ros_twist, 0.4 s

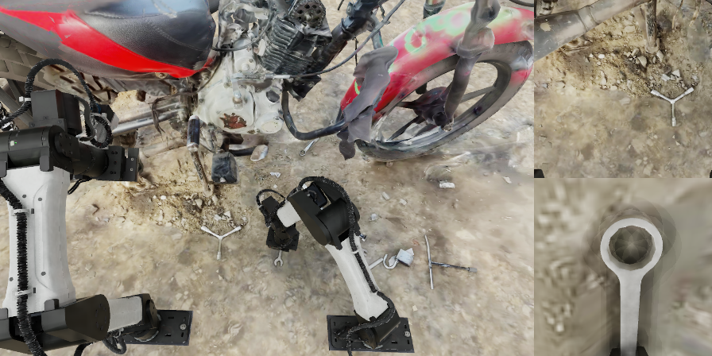R 279 -66 14, -3 0 -100, -18 -98 1, 8. L 282 321 490, 48 -2 -88, -1 -100 2, 94. Camera -84 -5 1048, 53 0 -85, 3 -100 2

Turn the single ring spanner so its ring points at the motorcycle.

right_twist: {linear: {x: 0.000, y: 0.001, z: 0.000}, angular: {x: 0.00, y: 0.00, z: 0.01}}
right_gripper: {position: 0.000}
left_twist: {linear: {x: 0.000, y: 0.000, z: 0.000}, angular: {x: 0.00, y: 0.00, z: 0.00}}
left_gripper: {position: 0.094}
